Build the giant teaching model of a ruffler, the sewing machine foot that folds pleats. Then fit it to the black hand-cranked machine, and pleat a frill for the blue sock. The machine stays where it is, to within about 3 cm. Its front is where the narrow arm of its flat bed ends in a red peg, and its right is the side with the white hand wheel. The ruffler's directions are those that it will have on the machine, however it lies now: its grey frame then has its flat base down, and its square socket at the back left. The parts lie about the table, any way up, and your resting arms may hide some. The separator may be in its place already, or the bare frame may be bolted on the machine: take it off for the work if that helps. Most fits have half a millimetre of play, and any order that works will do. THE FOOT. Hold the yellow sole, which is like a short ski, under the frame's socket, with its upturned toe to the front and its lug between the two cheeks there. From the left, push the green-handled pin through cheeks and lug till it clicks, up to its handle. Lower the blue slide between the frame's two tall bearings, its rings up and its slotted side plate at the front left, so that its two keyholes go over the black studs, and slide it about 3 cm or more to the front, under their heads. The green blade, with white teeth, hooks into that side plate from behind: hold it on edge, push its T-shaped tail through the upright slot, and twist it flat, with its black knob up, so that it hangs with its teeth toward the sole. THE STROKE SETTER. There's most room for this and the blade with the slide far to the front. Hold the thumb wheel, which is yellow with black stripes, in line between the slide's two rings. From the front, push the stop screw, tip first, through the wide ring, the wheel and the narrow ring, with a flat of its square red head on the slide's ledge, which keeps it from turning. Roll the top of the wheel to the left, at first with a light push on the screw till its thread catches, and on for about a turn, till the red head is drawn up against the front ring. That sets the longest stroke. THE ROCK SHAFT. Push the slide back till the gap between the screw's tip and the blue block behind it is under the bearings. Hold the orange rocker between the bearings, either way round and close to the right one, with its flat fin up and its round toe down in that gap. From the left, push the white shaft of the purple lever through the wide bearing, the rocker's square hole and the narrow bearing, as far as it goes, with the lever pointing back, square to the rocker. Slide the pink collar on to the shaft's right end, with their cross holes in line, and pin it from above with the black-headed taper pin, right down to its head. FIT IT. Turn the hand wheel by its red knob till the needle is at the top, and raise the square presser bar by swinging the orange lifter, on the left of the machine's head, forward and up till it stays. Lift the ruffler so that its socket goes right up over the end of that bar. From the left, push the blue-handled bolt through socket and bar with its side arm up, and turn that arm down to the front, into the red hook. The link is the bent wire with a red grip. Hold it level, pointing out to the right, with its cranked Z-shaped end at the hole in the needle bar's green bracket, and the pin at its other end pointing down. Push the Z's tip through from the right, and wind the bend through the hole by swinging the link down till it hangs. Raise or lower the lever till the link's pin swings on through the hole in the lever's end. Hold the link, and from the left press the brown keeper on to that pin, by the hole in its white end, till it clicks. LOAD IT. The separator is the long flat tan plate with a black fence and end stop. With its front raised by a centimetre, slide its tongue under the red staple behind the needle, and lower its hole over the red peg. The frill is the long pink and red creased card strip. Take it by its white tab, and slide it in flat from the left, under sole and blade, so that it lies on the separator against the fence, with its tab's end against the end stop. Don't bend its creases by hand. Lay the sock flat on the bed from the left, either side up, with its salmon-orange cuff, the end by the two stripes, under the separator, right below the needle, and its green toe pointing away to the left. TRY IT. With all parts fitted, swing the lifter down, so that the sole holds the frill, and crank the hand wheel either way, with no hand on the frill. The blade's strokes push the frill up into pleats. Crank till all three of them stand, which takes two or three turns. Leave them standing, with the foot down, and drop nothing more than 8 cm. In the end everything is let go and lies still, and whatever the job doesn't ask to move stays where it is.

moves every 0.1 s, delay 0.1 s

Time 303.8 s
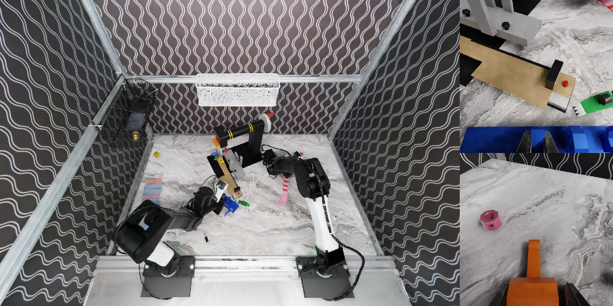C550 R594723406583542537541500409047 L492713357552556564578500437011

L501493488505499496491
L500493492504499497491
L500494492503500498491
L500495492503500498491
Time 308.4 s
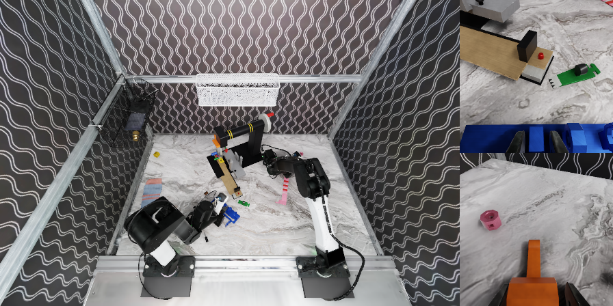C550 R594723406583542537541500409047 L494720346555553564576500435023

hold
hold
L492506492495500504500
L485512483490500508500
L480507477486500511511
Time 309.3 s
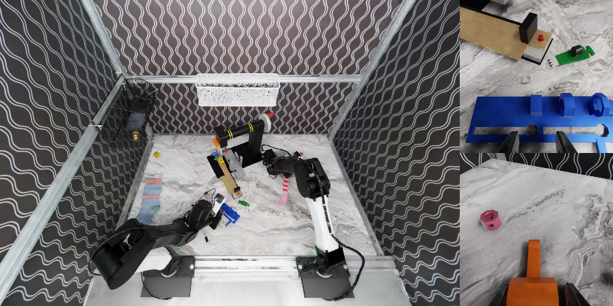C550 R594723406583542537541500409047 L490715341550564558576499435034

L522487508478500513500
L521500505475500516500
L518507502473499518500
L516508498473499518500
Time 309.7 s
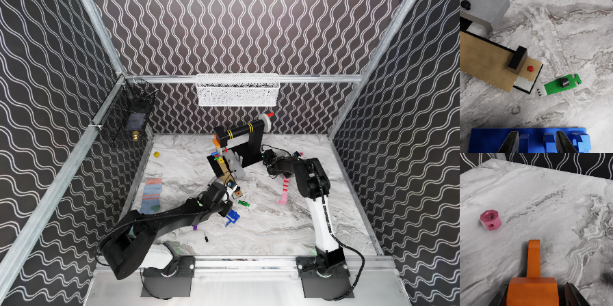C550 R594723406583542537541500409047 L500708347543577546576496436034

L515506497474498518500
L512506493474498518500
L510506490474498519500
L507506486474498520500
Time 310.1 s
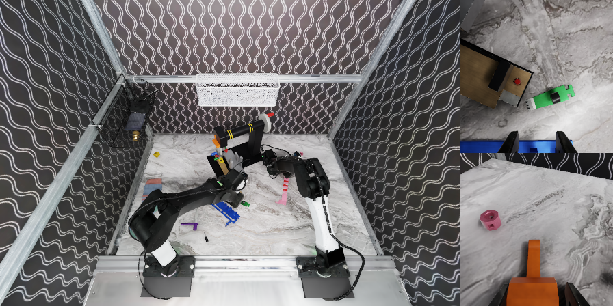C550 R594723406583542537541500409047 L508708351529591529578494438034

L505506483474498521500
L501506479474498522500
L498505476474497523500
L495504473475497524500
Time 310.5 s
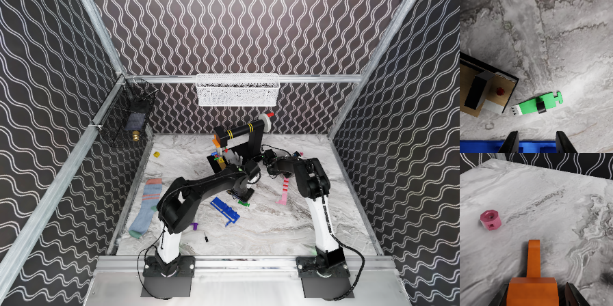C550 R594723406583542537541500409047 L515709352513599511580496440034

L492502470475497525500
L491501474480497519500
L490500479486498513500
L488499484490498509500
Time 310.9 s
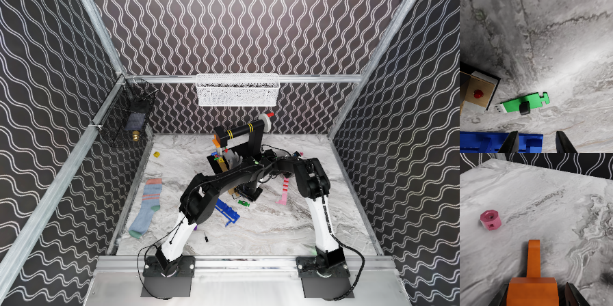C550 R594723406583542537541500409047 L520711350498600496581499441034

L493498489493499506500
L498499493494499504500
L499501494495499503500
L499502494495500503500
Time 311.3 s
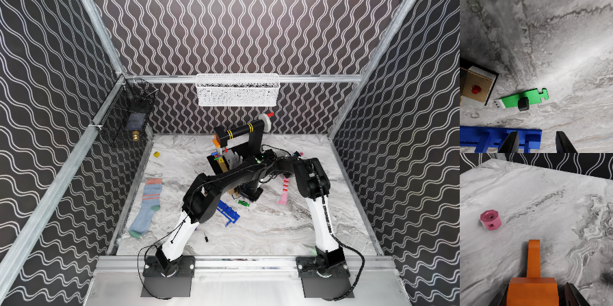C550 R594723406583542537541500409047 L520711350495600494581500441034

L498501493495500503500
L497500492495500503500
L495500490495500504500
L493500490494500504500
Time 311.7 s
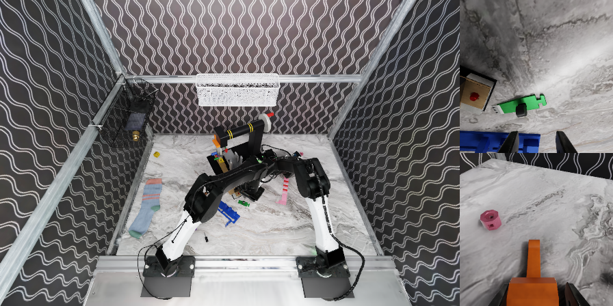C550 R594723406583542537541500409047 L522711351496600494581500441034

L493500490495499504500
L493500491495499504500
L493500492495499503500
L495500494496500502500
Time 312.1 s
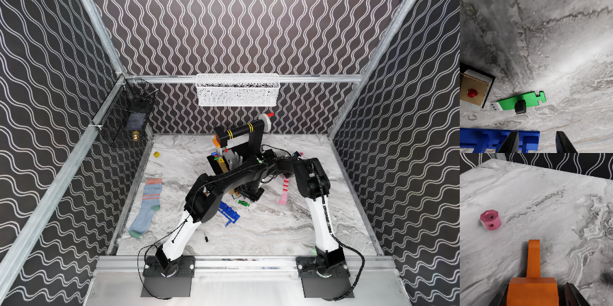C550 R594723406583542537541500409047 L521711349494600492581500441034

L497500496
L498499498
hold
hold
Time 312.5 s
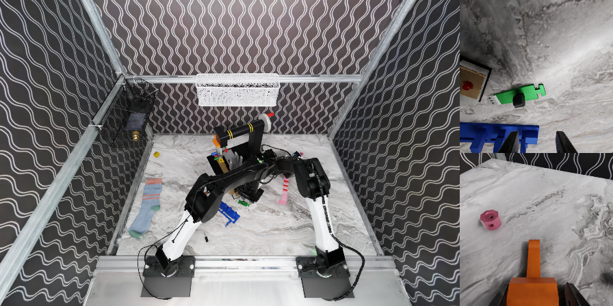C550 R594723406583542537541500409047 L520711348492599489581500442034

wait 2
L499500503501496500500
L498500505501491500500
L496500507501487500500
L495500508501485500500
L495500508501488500500
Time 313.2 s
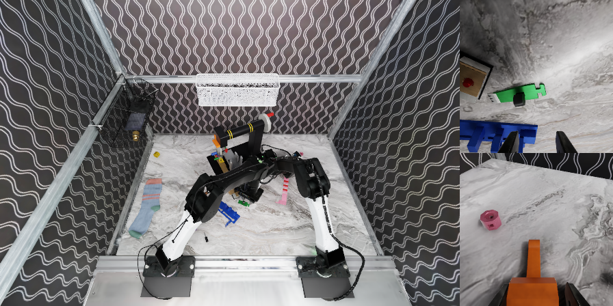C550 R594723406583542537541500409047 L520711348493599489584500447034

L495501509501488500500
L495500509501487500500
L496501507501489500500
L496501507501491500500
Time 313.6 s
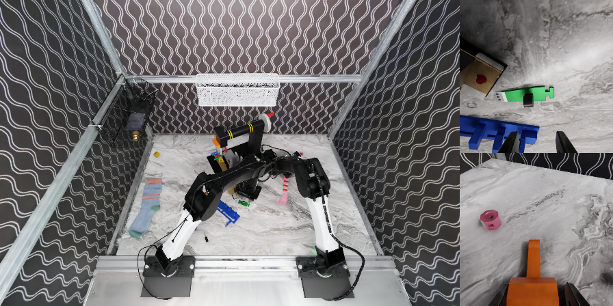C550 R594723406583542537541500409047 L518711350493599488589501455034

L496501507501494500500
L497501505500496499500
L498501504500497499500
L499501503
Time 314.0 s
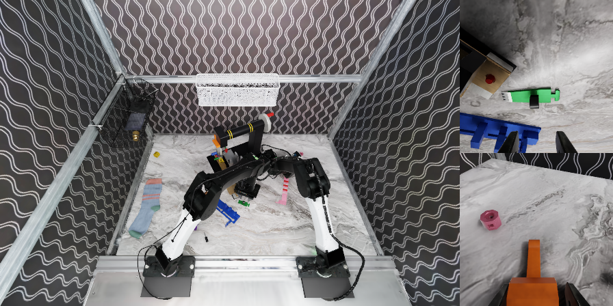C550 R594723406583542537541500409047 L517711351494599488592501461034

L499501503
L500501503
L499501503
L500501503
L500501502
hold
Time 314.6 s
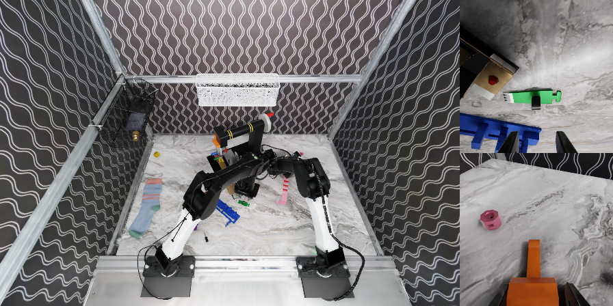C550 R594723406583542537541500409047 L517711352494599488593501462034

hold
hold
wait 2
L502506502501500499500
L506511505503500497500
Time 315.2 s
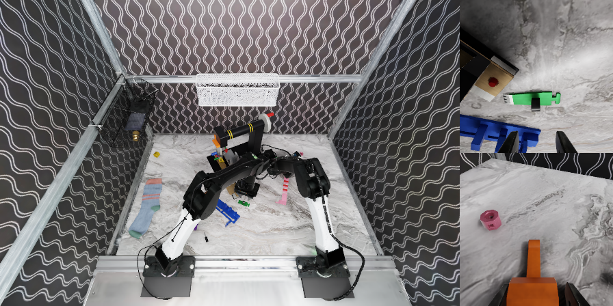C550 R594723406583542537541500409047 L517711352495599488593500462034

L504518503502500498500
L502519501
L500517499500500499500
L501511500
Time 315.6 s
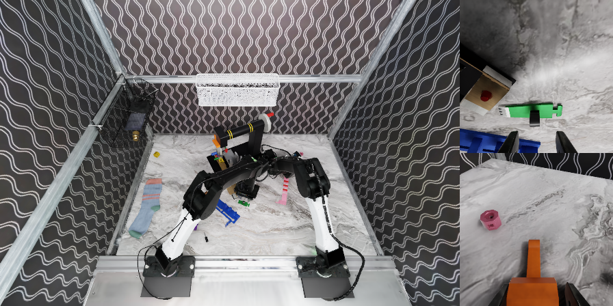C550 R594723406583542537541500409047 L517716352496599489593500463034

L501509500
L501509500
L499511498499500501500
L500510498
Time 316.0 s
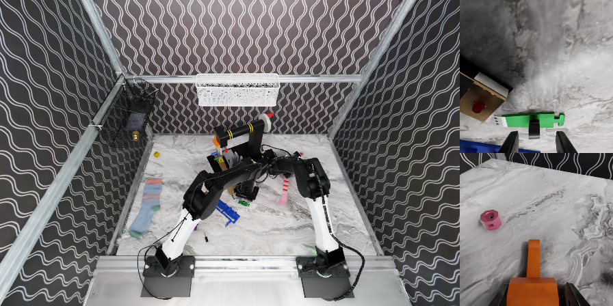C550 R594723406583542537541500409047 L517719352497599489593499463034

L499510497
L497510495498500502500
L497508495
L499505496
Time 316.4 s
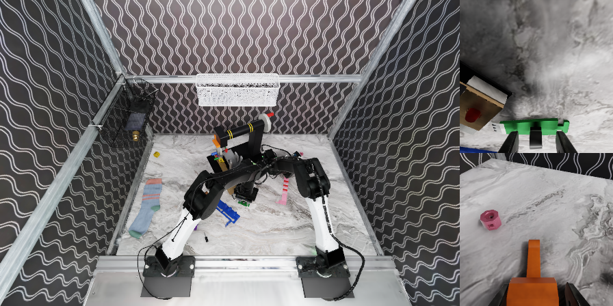C550 R594723406583542537541500409047 L517721352496599488593500463034

L499504497
L499503497
L499503497
L499503497
L499503497
L499502497
L499501498
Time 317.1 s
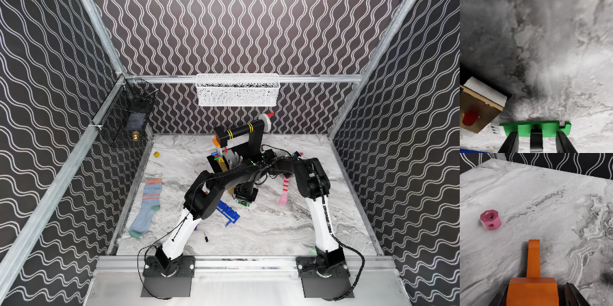C550 R594723406583542537541500409047 L517722351495599488593500463034

hold
hold
hold
L500500499500500500467
L500500499500500500467
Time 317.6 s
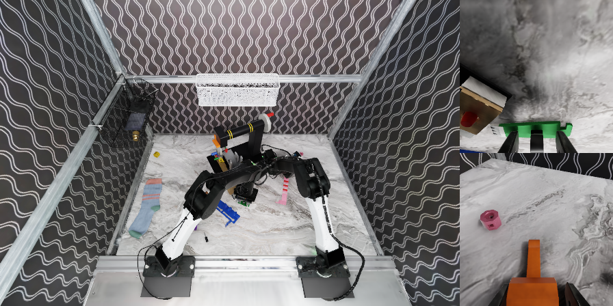C550 R594723406583542537541500409047 L516722351495599487593500463024

L500500500500500500486
L500500500500500500492
L500500500500500500492
L500500500500500500492
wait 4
L495491495498500502492
L490482491496500505492
L494471500501502500492
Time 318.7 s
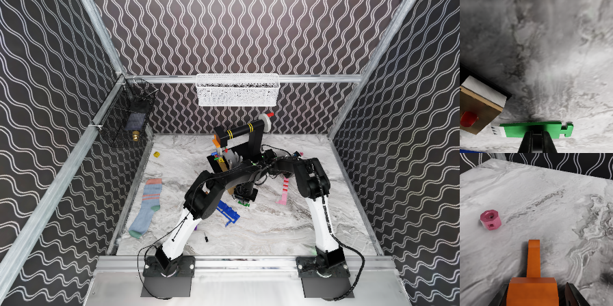C550 R594723406583542537541500409047 L516722350494599486593501463009

L503460513508504493492
L508463517510505491492
L510460523515507486492
L510461529519508482492
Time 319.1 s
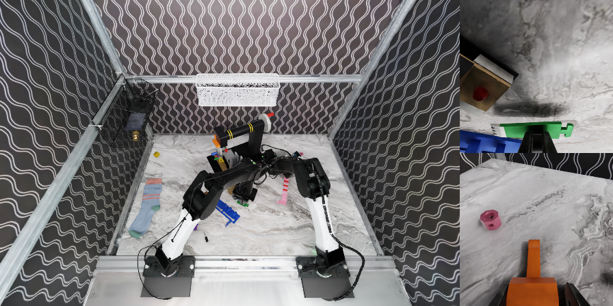C550 R594723406583542537541500409047 L515719349493599485592501462009

R498497494499501500500 L504466531523510479492
R495493487497502499500 L499469532525512478492
R480490489496497502500 L497472532526513478492
R467487494495492506500 L500473534527514477492
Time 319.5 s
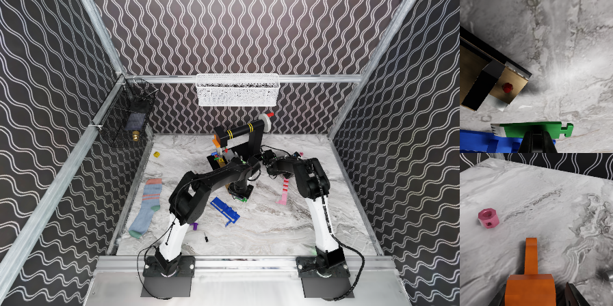C550 R593723405583542536540499409048 L513713353506600498590494456009

R471487499497492506500 L506475531524511481492
R468487499497489507500 L508474530524511481492
R467489497496487507500 L508473530524512480492
R472492496496488506500 L506473526522511482492
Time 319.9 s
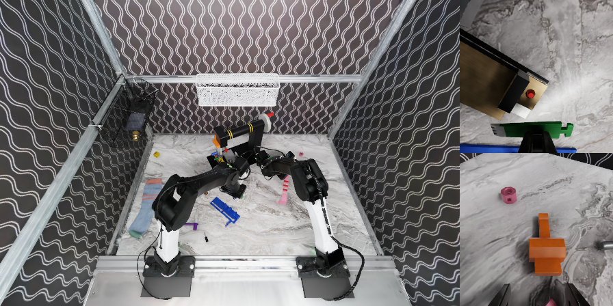C550 R583721403577548541549496413048 L508712357519598511585490448009

R465493495496485507500 L504469529524511481492
R462494493496482507500 L505467531526512479492
R470494495497485506500 L506469527523511482492
R467492495498484506493 L505467528525512481492
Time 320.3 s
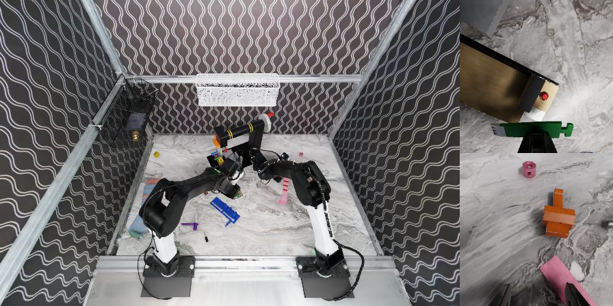C550 R572721398566558548563491423048 L503712360533592521579486440009

R464492495498483507493 L506465530527513479492
R471493496499486506500 L506466525525512482492
R466492494499483506500 L505463527527512481492
R464491492499481507500 L506460529529513479492
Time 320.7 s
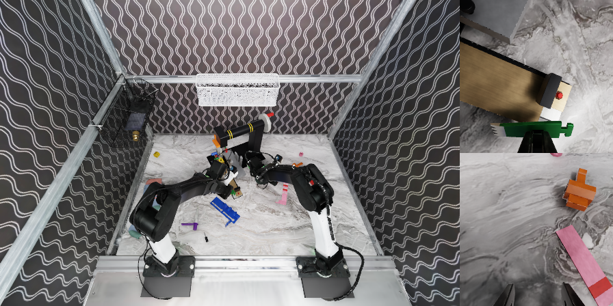C550 R563721394556563553574490434041 L499713362543586528574484434009

R472492494499485505500 L507462525526512482492
R467490493500483506500 L503460527528511481492
R464490492500481507500 L504457527531513480492
R472492492500485505500 L506459522528512483492
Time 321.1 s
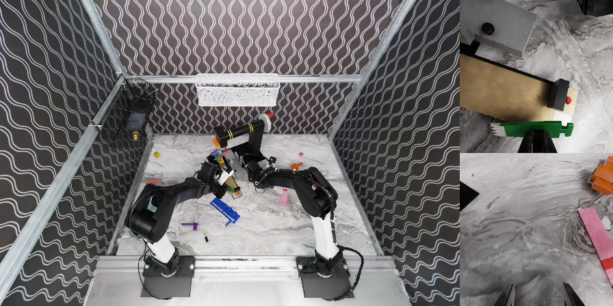C550 R553720388542569559586490450041 L496712366557574535567483427009

R468491491500483506500 L502458525529512483492
R465490489501481507500 L502455526532513481492
R473492492501485506500 L503460521528512484492
R469490489501482506500 L498464521529512484492
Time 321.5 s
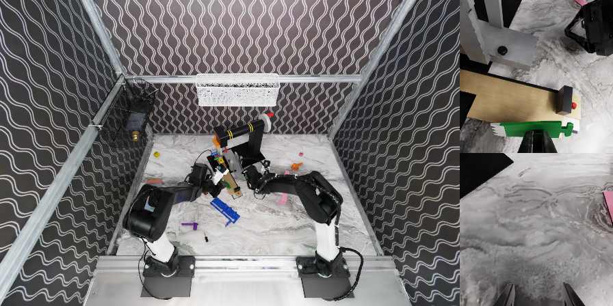C550 R545720381529573561594491467041 L493709370568560541560485421009

R465488488502480507500 L498465520530513483492
R473490491502484506500 L501467516527512486492
R469488488503482506500 L496466517528512486492
R466488487503480507500 L496462517531513484492
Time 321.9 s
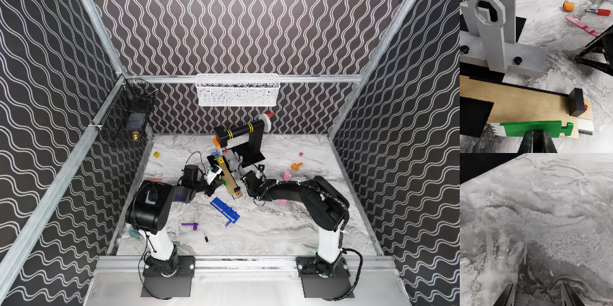C550 R538720375516576563599492485041 L490708373577546543554487417009

R464488478502476507500 L492464516533514482492
R460486475502474508500 L487466515534514482492
R461485475503473508500 L488475514527510487492
R462485475504473508500 L489484513520506492492
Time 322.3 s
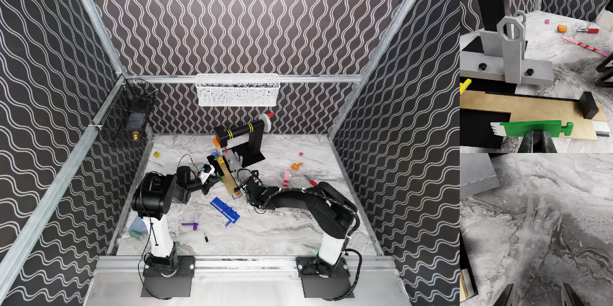C550 R530719365499578562600495508041 L485708378585528544548492412009

R464486474505473508500 L495482510516504495492
R463485472505473509500 L499478509515504497492
R465484472506473509500 L502474508515504498492
R465482471506472510500 L502474508514503498492
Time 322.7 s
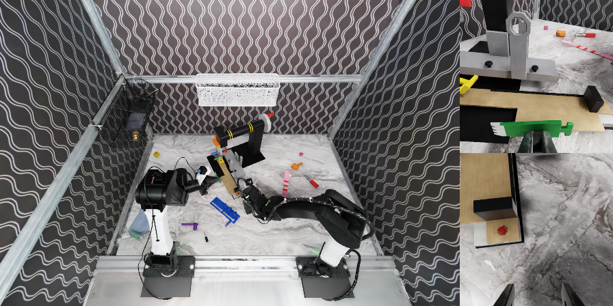C550 R522718353480579558594498535041 L483710378587522543546493411009

R467482471506473510500 L501476508514503499492
R469482473507475510500 L501476509513502499492
R474483481506480509500 L501479508512502499492
R477483485506483509500 L500483505510501499492
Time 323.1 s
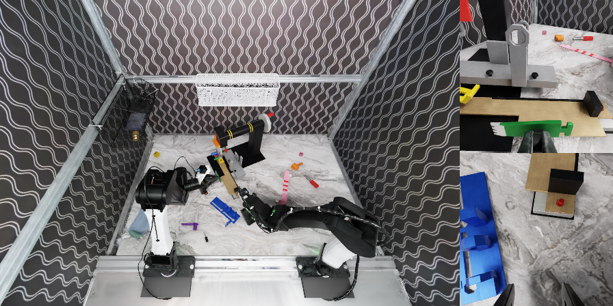C550 R517717341463578551581501558041 L483708379588519543544497410009

R479483488506486509500 L500488503507501500492
R481484488506487509500 L500493502504500500492
R481485490506488509500 L500496501
R483485494505490509500 L500497501
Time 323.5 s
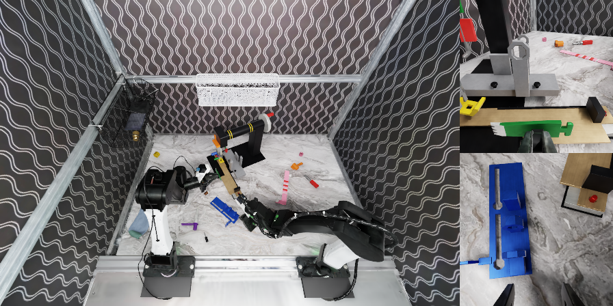C550 R514716335454576546572502569041 L483705380589516543543502410009

R484485498505493509500 L500498501
R486485499505495508500
R488486498504496507500
R490487498504497507500
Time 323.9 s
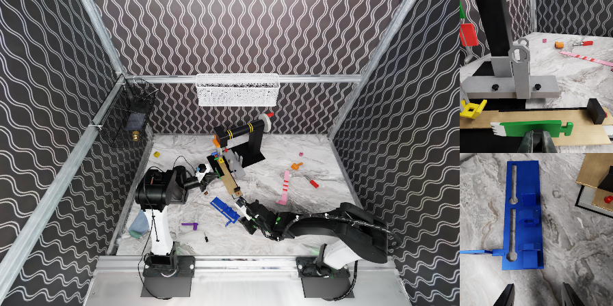C550 R513716332450575543567502574041 L483704381589515543543503410009

R491488497503497507500
R491489499503498507500
R490489502503499507500
R489488504504499507500
